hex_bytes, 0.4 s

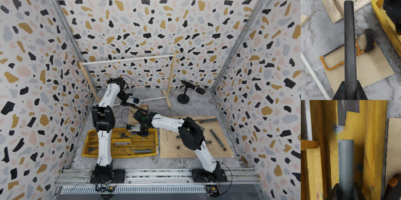R -62 854 391, -33 94 3, -1 -3 100, 19. L -111 737 551, 54 84 -7, -43 20 -88, 14. Camera 894, 1 77 64, 100 -1 0

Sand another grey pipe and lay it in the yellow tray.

8028047F37FF7FF800A46800800800800800800FFF
